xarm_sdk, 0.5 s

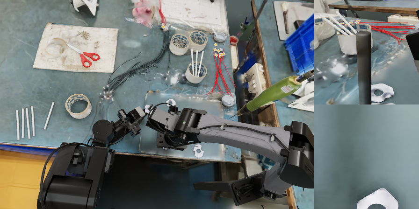R 239 -9 39, 3 4 -100, -33 -94 -5, 46. L 356 45 92, 39 -92 -5, -92 -38 -13, 7. Camera 128 152 744, 35 -22 -91, -26 -96 13
right.set_servo_cartesian([238.8, -9.4, 38.7, -177.0, -1.0, -19.2])
right.set_gripper_position(429)
left.set_servo_cartesian([355.6, 44.6, 91.8, -111.4, -81.7, -135.9])
left.set_gripper_position(61)

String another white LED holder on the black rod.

right.set_servo_cartesian([238.6, -10.8, 25.4, -179.2, -0.6, -19.1])
right.set_gripper_position(419)
left.set_servo_cartesian([355.6, 44.6, 91.9, -111.3, -81.7, -136.0])
left.set_gripper_position(0)
